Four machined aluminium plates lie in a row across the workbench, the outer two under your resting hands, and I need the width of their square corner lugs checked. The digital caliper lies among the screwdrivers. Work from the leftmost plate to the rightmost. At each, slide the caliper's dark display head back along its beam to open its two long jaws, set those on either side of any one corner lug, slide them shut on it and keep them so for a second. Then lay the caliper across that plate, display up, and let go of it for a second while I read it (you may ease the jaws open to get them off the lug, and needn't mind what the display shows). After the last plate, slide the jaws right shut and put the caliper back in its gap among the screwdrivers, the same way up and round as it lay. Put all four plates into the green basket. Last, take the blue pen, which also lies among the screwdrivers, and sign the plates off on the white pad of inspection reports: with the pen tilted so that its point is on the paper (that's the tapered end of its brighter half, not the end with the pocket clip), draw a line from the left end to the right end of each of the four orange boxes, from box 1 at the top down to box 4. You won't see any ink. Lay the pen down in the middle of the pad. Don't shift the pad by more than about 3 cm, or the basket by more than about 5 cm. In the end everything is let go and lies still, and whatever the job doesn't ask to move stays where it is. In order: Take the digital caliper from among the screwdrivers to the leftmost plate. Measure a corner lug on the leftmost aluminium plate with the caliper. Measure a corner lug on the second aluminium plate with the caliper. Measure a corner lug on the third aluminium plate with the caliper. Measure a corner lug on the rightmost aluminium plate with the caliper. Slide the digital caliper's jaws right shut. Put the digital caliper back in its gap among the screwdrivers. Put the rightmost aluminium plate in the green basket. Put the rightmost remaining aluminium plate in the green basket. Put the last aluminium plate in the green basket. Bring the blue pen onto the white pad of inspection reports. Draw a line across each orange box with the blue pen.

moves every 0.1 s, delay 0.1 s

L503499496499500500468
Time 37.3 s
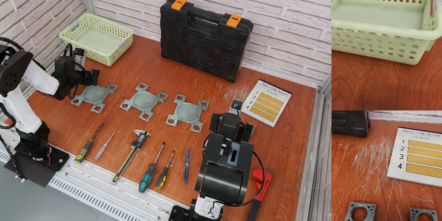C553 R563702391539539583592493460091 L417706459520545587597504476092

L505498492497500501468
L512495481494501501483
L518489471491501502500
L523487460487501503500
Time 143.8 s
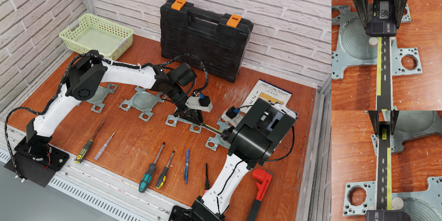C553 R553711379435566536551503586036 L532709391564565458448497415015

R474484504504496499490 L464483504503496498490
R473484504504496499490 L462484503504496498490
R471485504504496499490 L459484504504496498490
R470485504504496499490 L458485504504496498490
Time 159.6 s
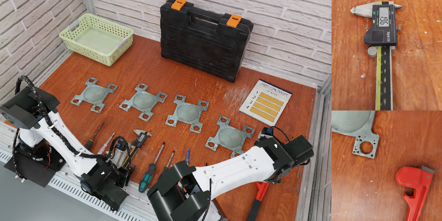C553 R569694339511590542597500476055 L466719355534565568589501455064

L500484500
L503464501500502500500
L505445504500504500500
L517443508499512501500
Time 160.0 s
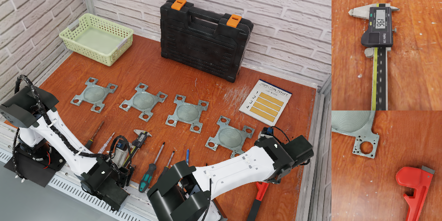C553 R569694339511590542597500476055 L467716354535566567589499455064

L526452513499520502500
L534473517500527505500
L541489515501533506500
L551496511500539506500
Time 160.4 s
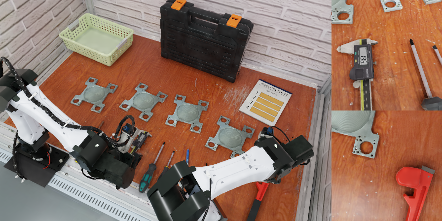C553 R569694339511590542597500476055 L475703359543568559582497443064

L560495508499543505500
L572491507497550503500
L579488506497555502500
L585488504498559502500
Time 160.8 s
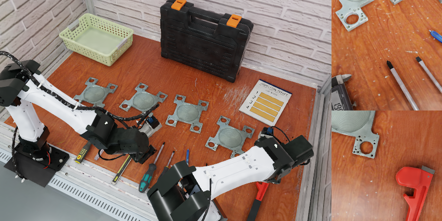C553 R569694339511590542597500476055 L490706367552576539558502418064

L587488501499562501500
L576489497500559501500
L564490495500555501500
L548493493501548502500
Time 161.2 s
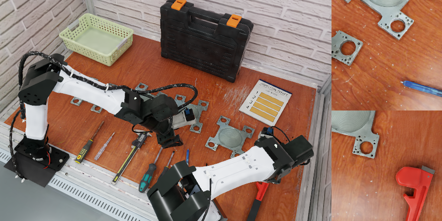C553 R569694339511590542597500476055 L516705374560580508513500401064

L538496494501543503500
L529499495501537504500
L524501497501532504500
L518505497501526504500
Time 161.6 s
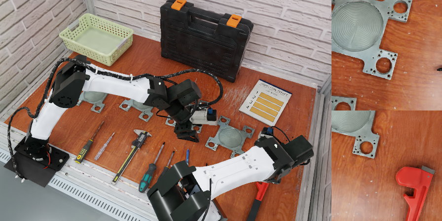C553 R569694339511590542597500476055 L531704376557581487476501403064

L514508496500523504500
L511516496500518503500
L511523498499514502500
L508528498499509501500
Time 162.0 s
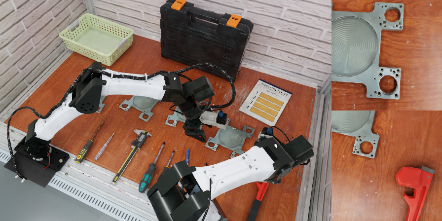C553 R569694339511590542597500476055 L538708377550584478458501409064

L509529498499506500500
L508521497499504498500
L510511497499503496500
L512499497499503494500
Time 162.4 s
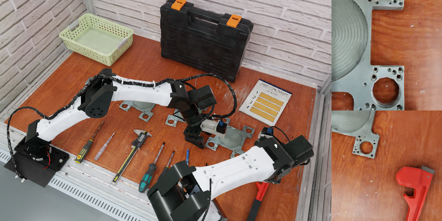C553 R569694339511590542597500476055 L538719377545586476454499411064

L510498497499503494500
L508498497498503495500
L507498497498502496500
L506498497498502496500
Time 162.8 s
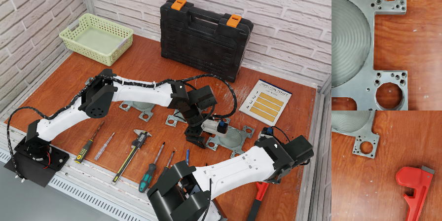C553 R569694339511590542597500476055 L539719377546585476454500411064

L506498497499502496500
L505498497499502497500
L503500498
hold
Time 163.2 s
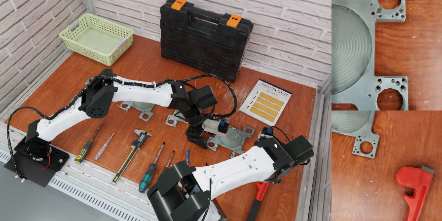C553 R569694339511590542597500476055 L541719377548584474453500412064

hold
hold
L501498500
hold
L500498501
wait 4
L500498501500500500460
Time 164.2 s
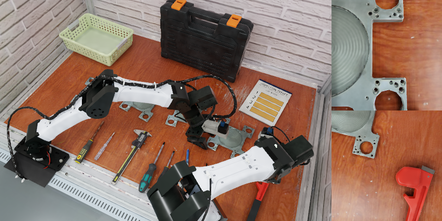C553 R569694339511590542597500476055 L541719376548584474452500412064

L500498500500500500460
L500499500500500500460
L500499500500500500460
L500499500500500500460
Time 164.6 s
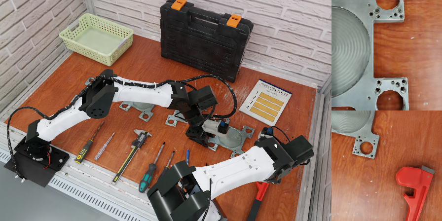C553 R569694339511590542597500476055 L541719376548584474452500412044

L500499500500500500460
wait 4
L498492500
L496485500
L490467500
L483450500
L473438505500496499490
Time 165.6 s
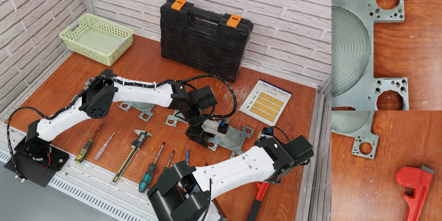C553 R569694339511590542597500476055 L540718376547584473452499412044

L467430512500493497490
L464433523501488494490
L464440533501484491490
L460451541502480490490
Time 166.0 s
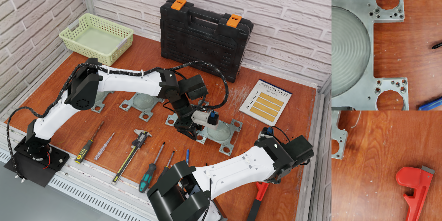C553 R569694339511590542597500476055 L527707378543587474457495410044

L458457545502477489490
L456457549503475488490
L455454551504474487490
L453452554505473486490
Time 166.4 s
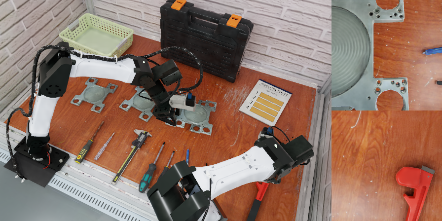C553 R569694339511590542597500476055 L507701391546587483477493403044

L451453555506473487490
L448457555506473488490
L446461554506473489490
L444467552506474490490
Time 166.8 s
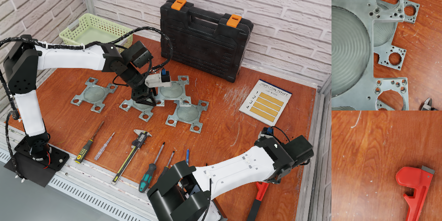C553 R569694339511590542597500476055 L488693407552585499504496400044

L442471551507474491490
L442475550507475492490
L441477549507475492490
L440480548507476493490
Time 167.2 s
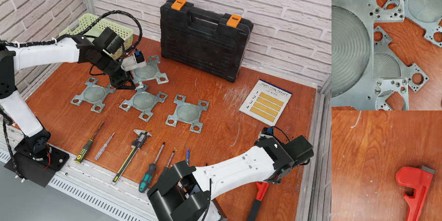C553 R569694339511590542597500476055 L467688422553583515532497405044

L439483546507477494490
L440485544507478494490
L440487542507479494490
L441487541508480495490
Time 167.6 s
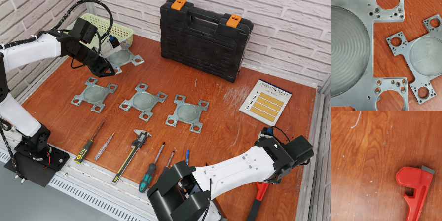C553 R569694339511590542597500476055 L445687438548582531557497418044

L442486542509481495490
L445484546510482496490
L447484549511483496490
L458484558511485497490
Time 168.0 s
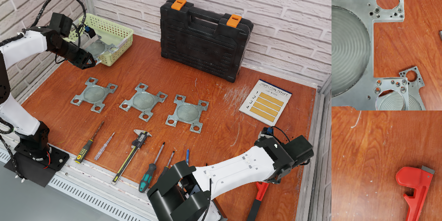C553 R569694339511590542597500476055 L423687449539582541576496435044

L468483567512486497490
L488479572513490497490
L502477572513492498490
L515476568512495498490
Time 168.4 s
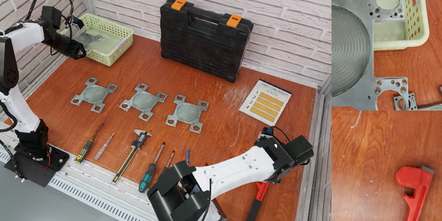C553 R569694339511590542597500476055 L412689466533582547585496447044

L521477564512496499490
L526480558510497499490
L527483553509497500490
L519492542504497502490
